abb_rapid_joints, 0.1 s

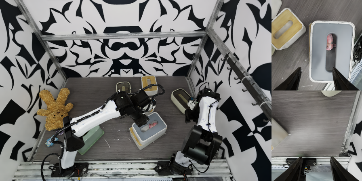R joints -28 85 76 -84 0 -26, 217 -416 155, -2 1 -100, -4 -100 -1, 60. L joints -64 118 125 -75 -1 -4, 217 -117 207, 19 -32 -93, -85 -52 1, 66. Camera -133 -87 888, 63 0 -77, -1 -100 -1
T_ROB_R: MoveAbsJ [-27.7,85.1,76.4,-84.0,-0.3,-25.6], vmax, fine, tool0;
T_ROB_R: g_MoveTo 59.8;
T_ROB_L: MoveAbsJ [-64.0,118.1,125.0,-74.5,-1.3,-4.0], vmax, fine, tool0;
T_ROB_L: g_MoveTo 65.7;

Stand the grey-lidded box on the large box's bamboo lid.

Stop;
